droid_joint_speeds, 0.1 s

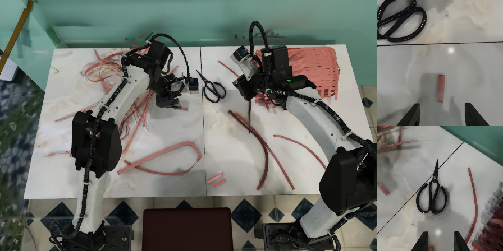R joints 14 107 84 -28 -15 -19, 468 -141 153, 52 41 -75, 63 -78 1, 27. L joints -22 136 119 -63 27 67, 441 56 77, -1 -48 -88, -100 2 0, 47. Camera 29 28 888, 36 -1 -93, -1 -100 0

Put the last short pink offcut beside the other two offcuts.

[-0.02, -0.04, -0.04, 0.01, -0.01, -0.05, 0.71, 0.00, 0.22, 0.35, -0.20, 0.01, 0.06, 0.50]
